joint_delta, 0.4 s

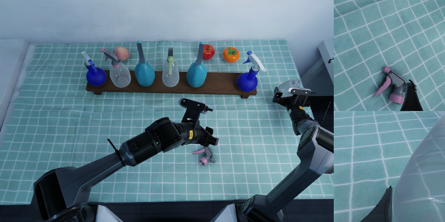R joints -38 129 -68 -42 -40 22, 491 -549 44, 90 -16 -40, -18 -98 0, 83. L joints -60 102 -95 1 50 -37, 241 -124 234, 32 -51 -80, -49 -81 33, 46. Camera 22 -18 857, 43 1 -90, -1 -100 -2

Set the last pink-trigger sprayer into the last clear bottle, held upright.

R500500500500500500459 L472566463448567589499
